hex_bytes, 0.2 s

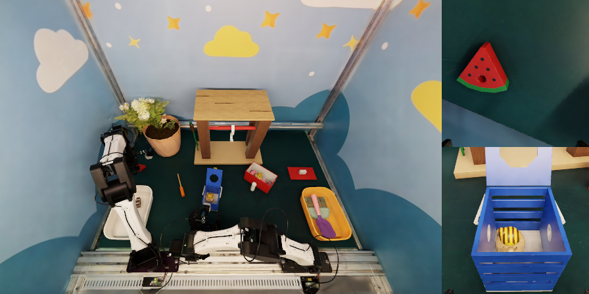R -40 815 291, 15 36 92, 99 2 -17, 90. L -434 794 517, -10 99 7, 45 10 -89, 84. Camera 884, 2 77 64, 100 -2 0

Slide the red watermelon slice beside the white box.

8008008008008008000148207728707FC7F088B12C
